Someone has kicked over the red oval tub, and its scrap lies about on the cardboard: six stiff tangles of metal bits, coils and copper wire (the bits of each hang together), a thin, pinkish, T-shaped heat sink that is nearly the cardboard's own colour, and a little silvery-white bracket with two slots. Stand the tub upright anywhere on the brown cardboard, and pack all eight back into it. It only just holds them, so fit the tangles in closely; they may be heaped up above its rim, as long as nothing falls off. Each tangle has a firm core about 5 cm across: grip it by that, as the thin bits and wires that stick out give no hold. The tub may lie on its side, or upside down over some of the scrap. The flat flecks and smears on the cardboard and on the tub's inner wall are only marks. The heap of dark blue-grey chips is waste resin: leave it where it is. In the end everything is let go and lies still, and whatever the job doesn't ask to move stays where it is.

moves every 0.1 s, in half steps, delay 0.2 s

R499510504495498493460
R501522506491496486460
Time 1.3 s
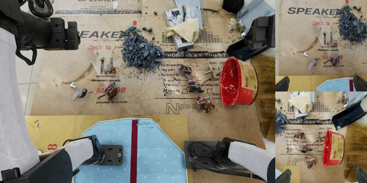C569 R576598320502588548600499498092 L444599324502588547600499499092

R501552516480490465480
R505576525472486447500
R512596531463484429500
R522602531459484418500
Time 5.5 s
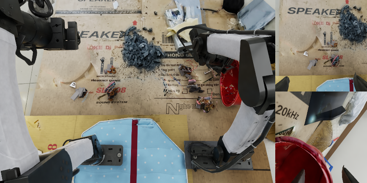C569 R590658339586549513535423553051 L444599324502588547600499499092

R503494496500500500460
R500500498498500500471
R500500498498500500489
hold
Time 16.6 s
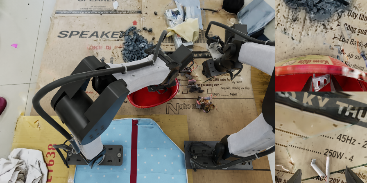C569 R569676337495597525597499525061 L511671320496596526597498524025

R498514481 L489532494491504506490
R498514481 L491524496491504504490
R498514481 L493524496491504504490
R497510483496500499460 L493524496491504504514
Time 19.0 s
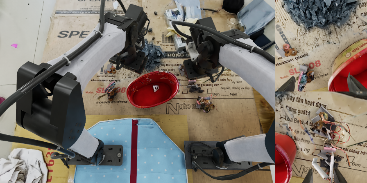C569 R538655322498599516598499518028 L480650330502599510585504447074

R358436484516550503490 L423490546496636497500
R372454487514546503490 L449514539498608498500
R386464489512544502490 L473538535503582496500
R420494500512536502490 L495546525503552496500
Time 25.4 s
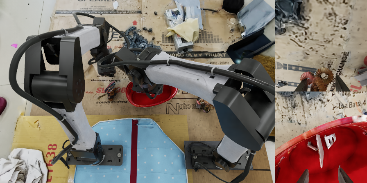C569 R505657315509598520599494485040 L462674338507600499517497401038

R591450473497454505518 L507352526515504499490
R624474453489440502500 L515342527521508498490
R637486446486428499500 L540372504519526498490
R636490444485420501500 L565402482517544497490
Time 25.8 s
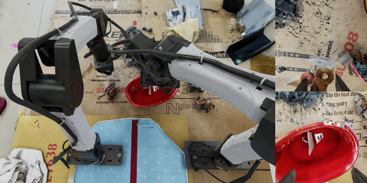C569 R519648313504598520600496498079 L462658336507600493516492402038

R630492442485414503500 L599430453513568498490
R628492442485410503500 L619442436511584496490
R610498451489414504500 L626448421511594496490
R592502459493418507500 L624458409507598497490
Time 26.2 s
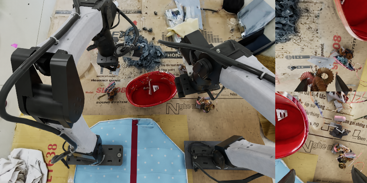C569 R546648304502599510596495528079 L476648331506600496487496401038

R553526478495432507500 L623464406505598497490
R526548493496446507500 L621466406505596497490
R502554502499464506500 L604470421505584497490
R493550503499478506500 L590472437505574495490
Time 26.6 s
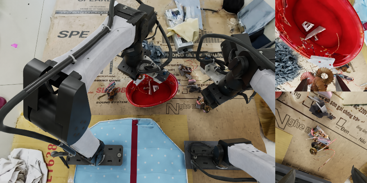C569 R560652300500600506584497554079 L498645316504600492438496421038

R489528502499488506500 L567496469507550493490
R490510498498492508500 L554526486505534495490
R490500500501494506500 L533542498502518498490
R490498500503496507500 L516548493497510504490
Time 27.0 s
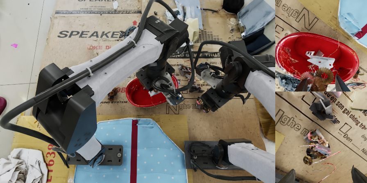C569 R561659300500600504579498561079 L511645309504600494417500444038

R488498500501498506500 L506528491498506502490
R488498500501498506500 L504510489
R490498500501498506500 L504500489
R494498501 L504498489
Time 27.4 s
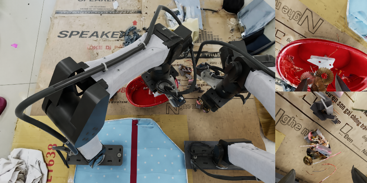C569 R561659300499600504579499561079 L512651310503600493416499446038

R496498501 L504498489
L504496489
L505496493
L503494495
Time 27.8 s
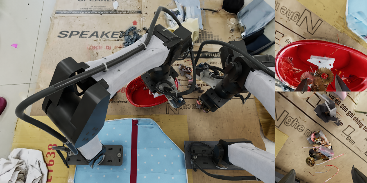C569 R560659300496600504578500562079 L512652309503600492415498447038

L502494498
L500494498
L500494498
L500494498
L502494500
L502494500
hold
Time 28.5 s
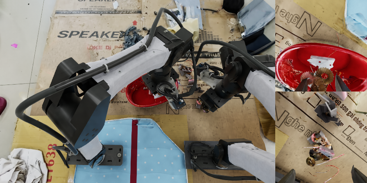C569 R560659300496600504578500562079 L512652308503600493415499448038

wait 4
L500518500
L498534500
L495554497
L491566494
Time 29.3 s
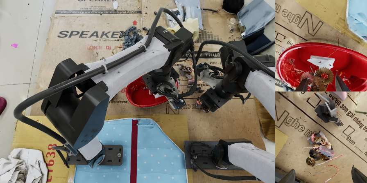C569 R560659300496600504578500562079 L513653309504600494415501448038

L491552494
L489540494495500505490
R500516498502506500500 L493532496495500505490
R499534496502510498500 L492530498495500505490
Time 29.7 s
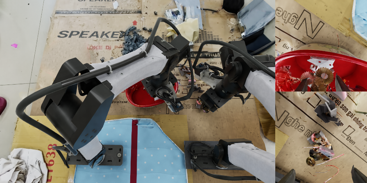C569 R560659300496600504578500562079 L513659308505600495415502448038

R498564487498512500500 L493534496495500505490
R500586480492512498500 L493540496495500507490
R500580478490510498500 L485554493495500507490
R501568474486506499500 L477566491495500507490
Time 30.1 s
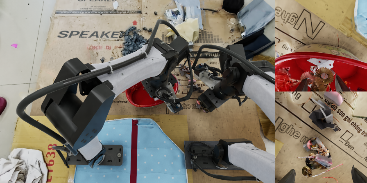C569 R559666303496599511580497559079 L513661308506600496415503448038

R500542478490504498500 L468568485492500509490
R502526482490504498500 L464562485492500509490
R501518484492504498500 L473546491495500507490
R501514486492504498500 L477532493493498507490
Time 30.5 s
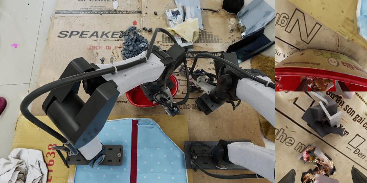C569 R560672301496600508581498558079 L511668307506600496414503449038

R501514486494504499500 L482524498495496507514
R501514486492502498500 L484522499495496507513
R501512486494502499500 L484522499495496507511
R500508492 L484522499495496507500
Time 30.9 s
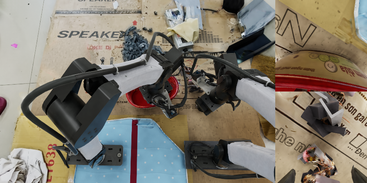C569 R560673301496600507582499557079 L510669306506600496414503450050

R499504496 L486520499495496505500
L490514500
R500500500500500500460 L494506501
R500500500500500500460 L496504499
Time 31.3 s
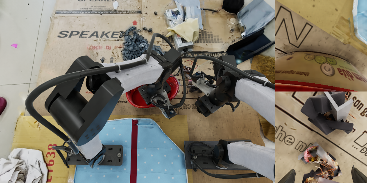C569 R559674300496600505582500557079 L509671306504600494414500449050

R500500500500500500460
R500500500500500500460
R500500500500500500460
R500500500500500500460
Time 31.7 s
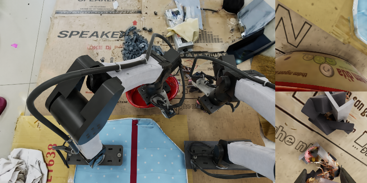C569 R559674299496600505582500557045 L508672306504600494414500448050

L500482500
L500464500
L502412502
L512364513505500495500
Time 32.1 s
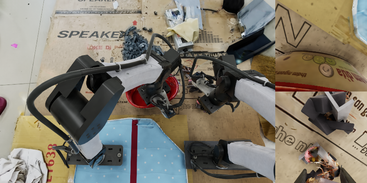C569 R559674299496600505582500557045 L507672305502600491415497448050

R500482500 L515350527513488488525
R500462500 L509360535517476485525
R499414506 L476408530515442489511
R495370524510504500490 L454442527514412493500
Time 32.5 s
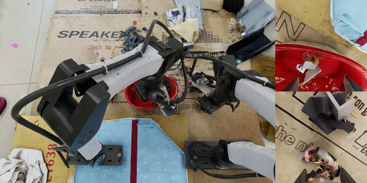C569 R560674297496600501582502557045 L505654305499599488417493445074

R476368548518526500490 L430464525511384494500
R459388553518546500490 L415478518507368497500
R437422551511580498490 L409482516507358497500
R422440552508608500490 L409482518507354497500
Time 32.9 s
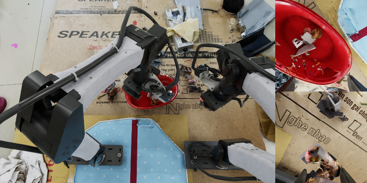C569 R556656299497600502586501551045 L493649308504600493454496411074

R412452554506630499490 L408484520508352500500
R410452553504644499490 L408486522508352500500
R405450558506654499490 L414488522508362502500
R402448562508660500490 L418488520508372502500
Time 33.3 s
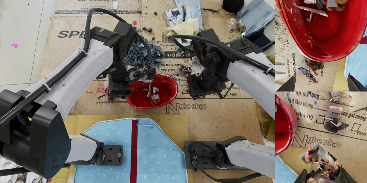C569 R541649306501600503600499504045 L476649311506600497527496404074

R407452557511652498490 L442512523508404502500
R414458554511644498490 L462536527507432504500
R440492543510612500490 L482546521505460503500
R460522535510584500490 L491548516501478504500
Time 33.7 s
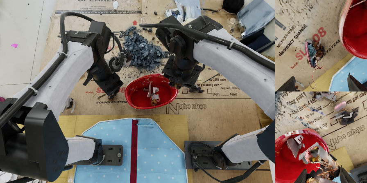C569 R525643313505600501579496439045 L466653314506600503573498432074

R483538523506552499490 L494528509501488504500
R495544515505530497490 L495508507503492505500
R505530505501516496490 L495494507505494503500
R508514500501508496490 L494492509505496503500
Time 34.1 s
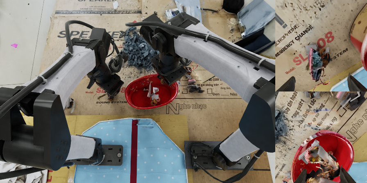C569 R519649317504600502554500416045 L465660315506600502578497438074

R505502503 L494492509505496503500
R505498503 L494492509505496503500
R505496505 L495492507505498503500
R505496505 L496492507
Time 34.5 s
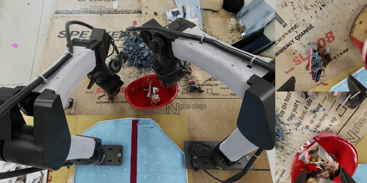C569 R519651317505600501552498414045 L465660315505600502579497439074

R505496505 L499492506
R504496503 L499492504
R502496502 L501492504
R502496502 L501494504
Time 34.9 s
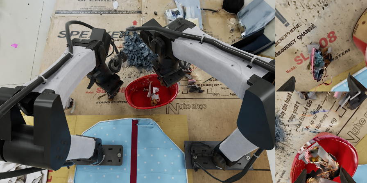C569 R520651317506600502552498414045 L465660315504600503579498439074

L502498502
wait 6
R496506489500510500490 L500516502500506500500
R494514478500522500490 L500534502500510500500
R495530475500524500490 L499564494496512501500
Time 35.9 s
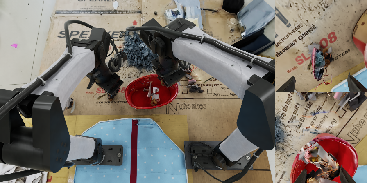C569 R520651317507600502551499414045 L465659317505600506579500439074

R495538476500522500490 L496592481489512502500
R489534482500516500490 L495590475487510504500
R483530482500510500490 L493576472485506503500
R484520487 L495548476487504502500
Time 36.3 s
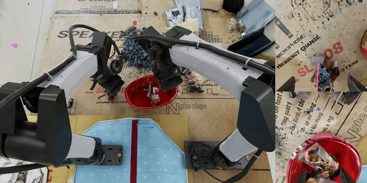C569 R519657314507600502541499409045 L465669319505599509577502437074

R494516489 L496532479489504502500
R500512492 L496522479489504502500
R500512492 L496520481489504502500
R500512492496500497514 L496520481489504502500
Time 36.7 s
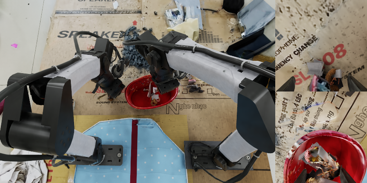C569 R517658314506600503539501408045 L465672318505600508577502436074

R500512492496498497513 L496520479489504502500
R501512494496498497511 L496516481492504500500
R501510494 L498510487
R501510496 L499504494
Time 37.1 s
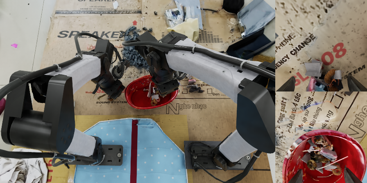C569 R517658313506600503539500408057 L465674317504600505576500435074

R500508498
R500506498 L500502498500500500460
L500502498500500500460
L500500498500500500460
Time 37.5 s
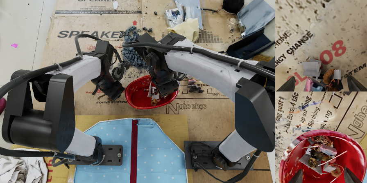C569 R517659313507600502540499408057 L464674316504600504576500435053

L500500500500500500461
L500500500500500500462
L500500500500500500462
R502480500
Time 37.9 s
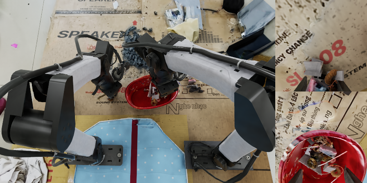C569 R517659313507600502540499408057 L464674316504600504576500435039

R506462501500496500500
R523448507504472501533
R537436520509450504533
R571438524511416504516 L500484500
R599446526514390503500 L500466500
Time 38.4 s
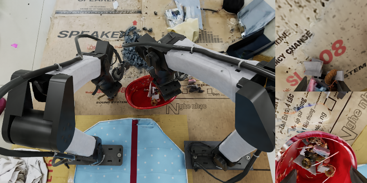C569 R520656311509600500548495413090 L464674316504600504576500435039

R615464519513370498500 L501420504
R615470515511360496500 L504376521509500498490
R606476513509362494500 L509340545521500496490
R591480512509368496500 L511332547523500496490
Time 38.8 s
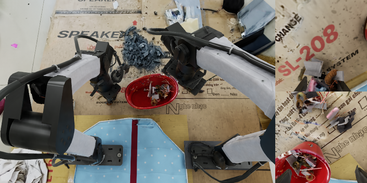C569 R538651315505600508585500447090 L463668310503600494576494435039

R558508514506392499500 L528360532519514496490
R534534515506418501500 L547390522517526495490
R510546512502446502500 L589426504515554495490
R500546508499468504500 L622446490515574495490
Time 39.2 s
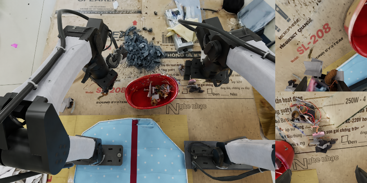C569 R551653318503599515600497497090 L466647313503600498573496432039

R497530504497484504500 L630464483513580495490
R498512500497492505500 L622474484509576494490
R498498502501496506500 L587504493507556493490
R497496504501498506500 L563532500505538495490
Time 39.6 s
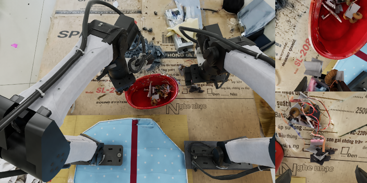C569 R551659319502599514599496509090 L485643310504600500540498408039

R498496502501500506500 L536542503505520495490
R498496502501500506500 L520548494498512498490
R498496502 L511526494498506498490
R498496502 L513508496500506498490
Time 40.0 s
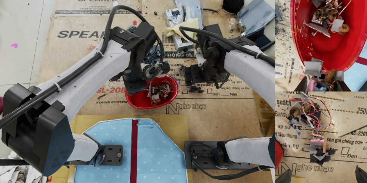C569 R551659319501599514599497510090 L491650310505600501526500403039

R498496502 L515498499501504496490
R498496502 L515496499503504496490
R500496502 L515496499503504496490
R500496502 L515496499
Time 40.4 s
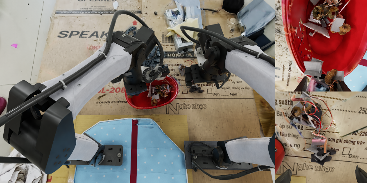C569 R551659319500599513599499510090 L491651310504600500526499403039

R500496502 L510496500
R500496502 L506496499
R500496502 L504496501
R500496502 L504496501
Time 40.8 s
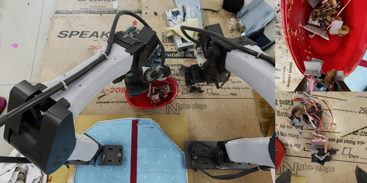C569 R551659319499599513599499510090 L492651310505600501524500403039

R500496502 L504496501
R500496502 L504496501
L502496500
L502496502
L500496502
L502496502
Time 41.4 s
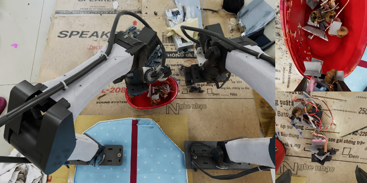C569 R551659319499599514599499510090 L492651309506600500524499403039

hold
L500496502
hold
L504514499
L507532495
L502542488
L495546485493496503490
R498518500500494500500 L494536489493496503490
R496536497500488500500 L492532488493496505490
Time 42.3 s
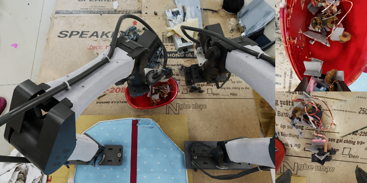C569 R551659319499599514599499510090 L494655310508600504522502403039

R498570489496488499500 L490530488493496505490
R500600478490488498500 L492530488493496505490
R501598474486490497500 L492544488491496506490
R504584468484492497500 L492556488491496506490
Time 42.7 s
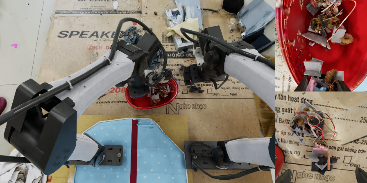C569 R550665323498598521599499514090 L494657310509600504522502403039

R503554474488494498500 L495570483491496506490
R503536476490496498500 L498574477491496506490
R502526478490498498500 L501568474491496506490
R502524480490498498500 L499564473491494506490
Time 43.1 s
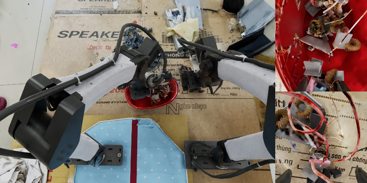C569 R550673321498598518599499515090 L496664311509599505522503403039

R502524480490498498500 L494546478491494506490
R502522480490498498500 L489532482491494506490
R502518482492498498460 L491522486493496507514
R500510490494498499460 L491520486493496507513
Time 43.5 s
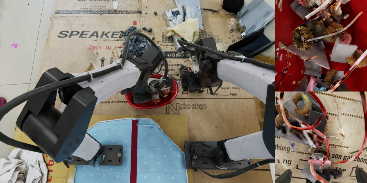C569 R550674320499599516599499515090 L497670309509600504523502403039

R499506496498498502460 L491520486493496507511
R499504496498498500460 L489520485493496507500
R499504496498498500460 L490516488495496505500
R499504496498498502460 L492510490
